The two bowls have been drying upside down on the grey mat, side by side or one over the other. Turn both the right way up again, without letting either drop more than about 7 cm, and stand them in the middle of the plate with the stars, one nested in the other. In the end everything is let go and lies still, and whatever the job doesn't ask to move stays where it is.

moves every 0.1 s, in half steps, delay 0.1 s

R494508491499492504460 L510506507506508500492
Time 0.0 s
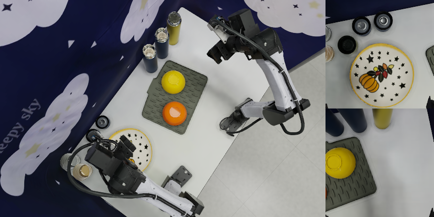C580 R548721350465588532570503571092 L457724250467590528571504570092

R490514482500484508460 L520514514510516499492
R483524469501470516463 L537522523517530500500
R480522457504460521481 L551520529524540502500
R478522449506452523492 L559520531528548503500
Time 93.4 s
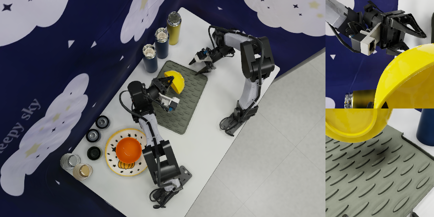C580 R534780343421544458457508590055 L509756328575515565493599484006

R504488493 L500450503518504507495
R503488494 L500452506518504507495
R503488494 L500452506517502506495
R503488494 L500452506516502507495
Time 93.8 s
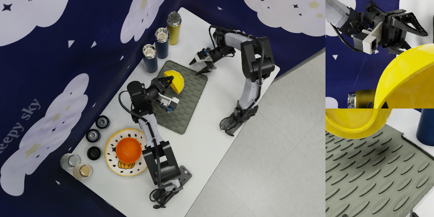C580 R534780343421544458457508590055 L509755328575515565493599486006

R503488494 L501456504514502506495
R503488494 L500456503514502506495
R503492494 L500456506514502506495
R503498492 L500456506514502506495
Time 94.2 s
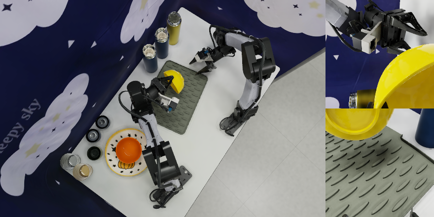C580 R534779344421544459456506590055 L509755328575515565493599486006

R504502493 L500456506514502506495
R503502494 L500456506514502506495
R501502496 L500456506514502506495
R501502496 L500460503514502506495
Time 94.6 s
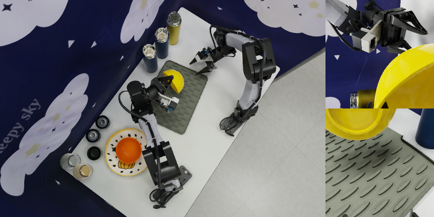C580 R534779343420544459456506590055 L508753329575514565492599488006

R501502496 L501472501510502504495
R501502496 L501488501
R501502496 L501496501
R501502496
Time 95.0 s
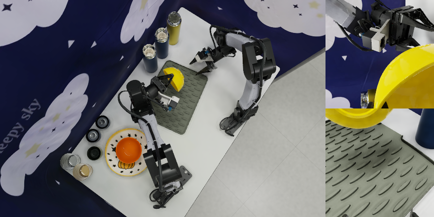C580 R534779343421544458456506590055 L508749329575513565491599491006

R501502496
hold
hold
hold
hold
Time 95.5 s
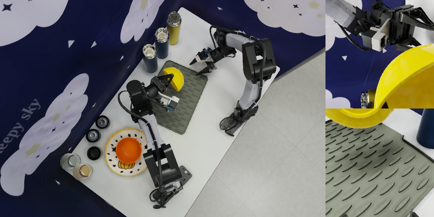C580 R534779343421544458456506590055 L508749329575513565491599492006

hold
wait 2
L490508493492492500495
L482514487483484500495
L468512473473474498495
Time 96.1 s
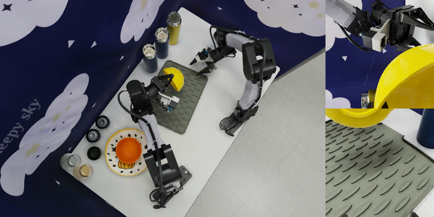C580 R534779343421544458456506590055 L508749328574514565491599489006

L453514462467464498495
L448522453462460498495
L446528452459460498495
L444532455458460500495
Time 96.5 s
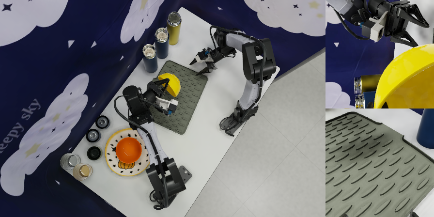C580 R534779343421544458456506590055 L501746319562527574495595470006

L442530456458458500495
L442528456459458501495
L442522456459460501495
L442522456459460501495
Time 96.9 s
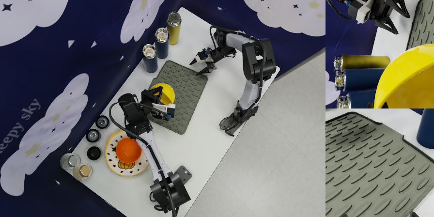C580 R534779343421544458456506590055 L495748311550541576502587451006

L438516460462460504495
L438514457462460504495
L438514454460462505495
L438516454459462504495
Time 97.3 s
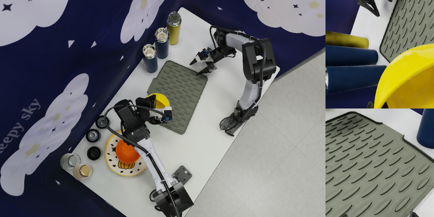C580 R534779343421544458456506590055 L488749302537558573511575435006

L437518453459462504495
L437524453458462505495
L437528450455464505495
L438530449455464505495
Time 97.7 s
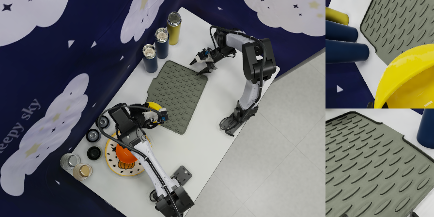C580 R534779343421544458456506590055 L481749293525573564521560423006

L435532449453464504495
L435540446449466503495
L435544446449466503495
L434546445448468504495
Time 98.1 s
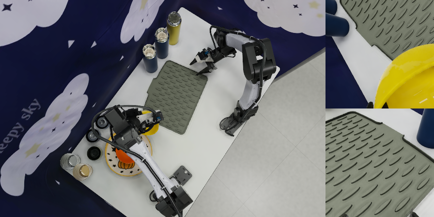C580 R534779343421544458456506590055 L474750284515586550532543416006

L437546442448468504495
L435546440448468504495
L437546439446470505495
L438548438445472507495
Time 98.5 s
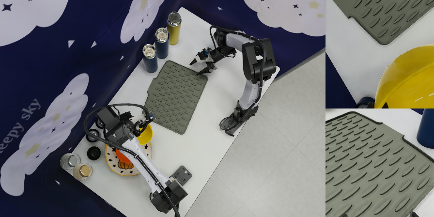C580 R534779343421544458456506590055 L465752275507596527544521413006

L438550435443472505495
L439554433443474505495
L439556433442474507495
L445564436441478505495
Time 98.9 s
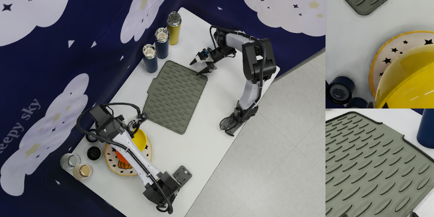C580 R534779343421544458456506590055 L459756267504600507552504415006

L448568436441478505495
L461554452453484504495
L470554459465488504495
L479552467472492503495
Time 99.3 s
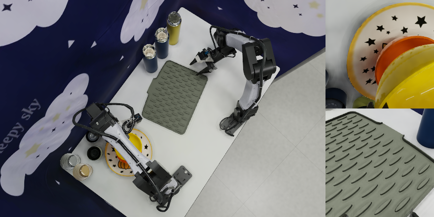C580 R534779343421544458456506590055 L453763262502599487558488420006

L485558467473492501495
L492560466473494498495
L497562466476494496495
L499556470479496496495
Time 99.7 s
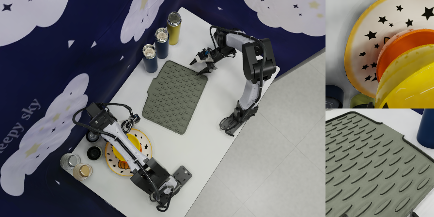C580 R534779343421544458456506590055 L452766261500599484560487421006

L500556472480496494495
L503554472480496494495
L503548472482496493495
L504536476484496493495
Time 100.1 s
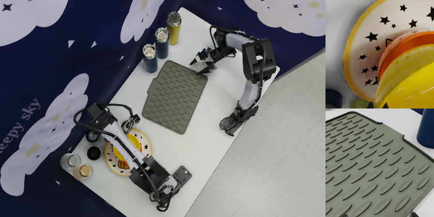C580 R534779343421544458456506590055 L452769261500599483560486421006

L507526482490498493495
L507526482490498493495
L507526482489498494495
L507526482489498494495
L507526482489498494495
L507526482489498494495
L506526480489498494495
L507526482489498494495
L504524484489498494495
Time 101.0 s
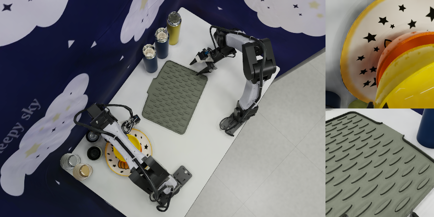C580 R534779343421544458456506590055 L452769261501598483560486421006

L504522484490498496495
L504522484490498496495
L504522484489498494495
L504522484490498496495
L503522486490498496495
L504522484490498496495
L504522484490498496495
L504522484490498496495
L504522484490498496495
L503522486490498496495
L501518487490498496495
L499514490493498499495
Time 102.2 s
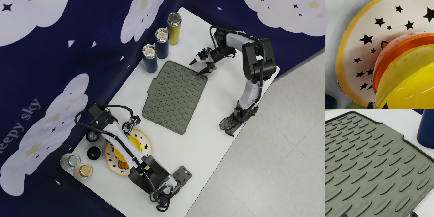C580 R534779343421544458456506590055 L453771260503598481560483422006

L499510490493498499495
L499508490494498497495
L499508490
L499508493
L500508494
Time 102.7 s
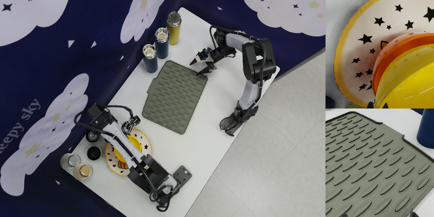C580 R534779343421544458456506590055 L452771259503598481560483422006

L500508494
L500508494
L500508494
L500506494
L500502494
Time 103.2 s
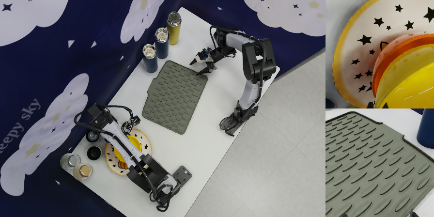C580 R534779343421544458456506590055 L452772259504598480560482422006

L500500494
L501500496
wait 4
L500508494
L499514490
L499516490
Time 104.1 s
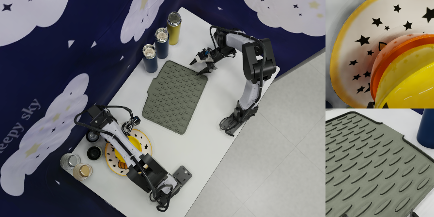C580 R534779343421544458456506590055 L453773258505598479561480423006

L496516496
L496516499
L497514500
L497512500
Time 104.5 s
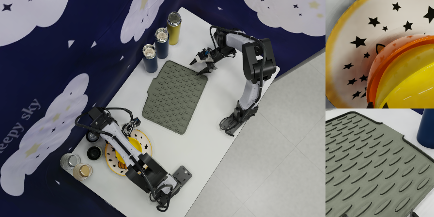C580 R534779343421544458456506590055 L453776257505597478561479424006

L497512503
L497510503
L499508501
L499508501
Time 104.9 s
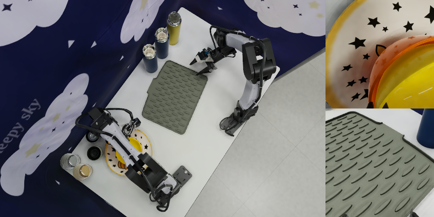C580 R534779343421544458456506590055 L453777257505598479561480424006

L500506500
L500506500
L500506500
L500506500
L500506500
L500506500
L501506499
L501506499
L501506499
L501504499
L501504499500502500514
L501504499500502500510
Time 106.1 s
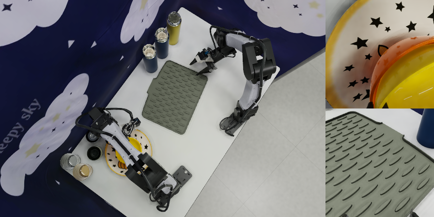C580 R534779343421544458456506590055 L452777258504598479561481423008

L501502499500502500506
hold
hold
hold
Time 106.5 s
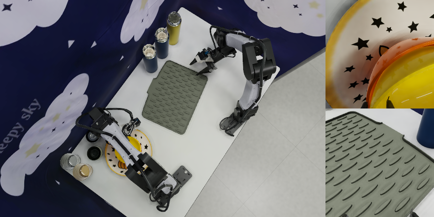C580 R534779343421544458456506590055 L452777257504598479561481423015

hold
L500498500500502500506
L500494500500502500506
L499480504
L497464508
L493442516504502504500
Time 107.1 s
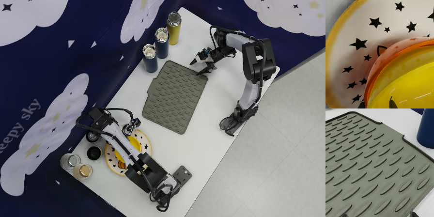C580 R534779343421544458456506590055 L454776256507597477561478424020

L484428530511502511500
L480416534521502521500
L477406534530500530500
L480404531534500534500
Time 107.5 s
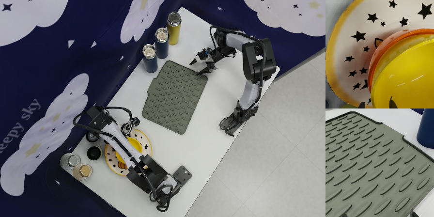C580 R534779343421544458456506590055 L452769258503598480562483423020

L479406532535500536500
L486430525525500526500
L493454521515500516500
L496470518510500510500
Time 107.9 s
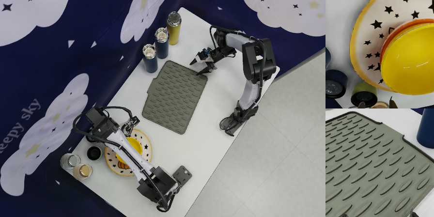C580 R534779343421544458456506590055 L451761259491599491563499422020

L494472517510500510500
L494472517510500510500
L494472517508500509500
L496472516510500507500
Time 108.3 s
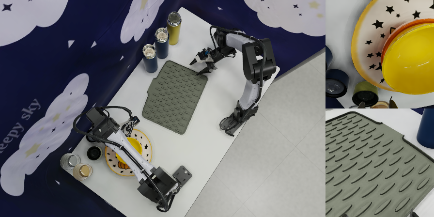C580 R534779343421544458456506590055 L451761259491599491562499422020

L496472516510500507500
L496472516508500509500
L494472514508500509500
L494472514508500509500
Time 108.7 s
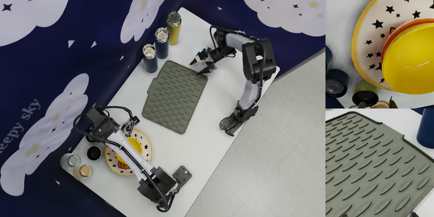C580 R534779343421544458456506590055 L451761259491599491562499422020

L496472516508500509500
L496472516508500509500
L496472516508500509500
L496472516510500507500
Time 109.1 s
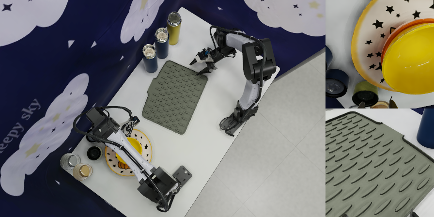C580 R534779343421544458456506590055 L451761259491599491562499422020

L496472516510500507500
L494474514508500509500
L494474514508500509500
L494474514508500509500
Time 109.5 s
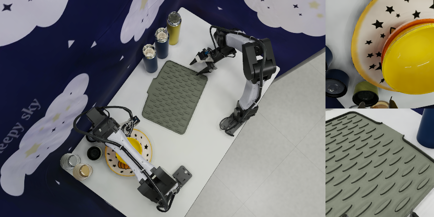C580 R534779343421544458456506590055 L451761259491599491562499422020

L493472513508500509500
L493474513508498509500
L493474513508498509500
L493474513510498507500
done
